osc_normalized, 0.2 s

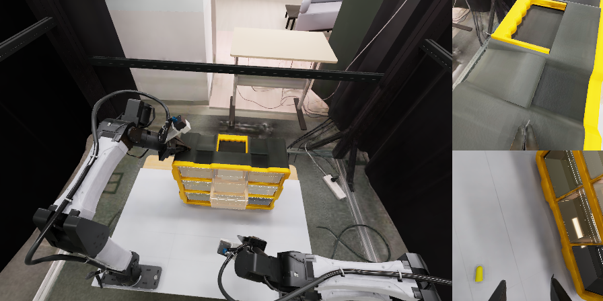R 103 -56 152, 56 47 -69, 83 -27 49, 35. L 346 146 327, 30 -77 -57, -94 -35 -1, 0. Camera -86 -14 859, 63 4 -77, 9 -100 2

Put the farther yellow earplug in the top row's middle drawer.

[-0.027, -0.038, -0.109, 0.007, 0.210, -0.028, 0.23, 0.000, 0.000, 0.000, 0.000, 0.000, 0.000, 1.00]
